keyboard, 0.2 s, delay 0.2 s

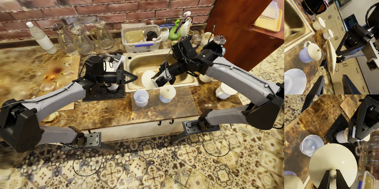R 57 513 347, -75 66 2, -51 -61 60, 12. L -42 508 349, 97 21 12, 24 -86 -45, 33. Camera 761, -1 89 45, 100 1 0

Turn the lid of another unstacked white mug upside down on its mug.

R> x12 L> d11 f3 s1 e1 x1
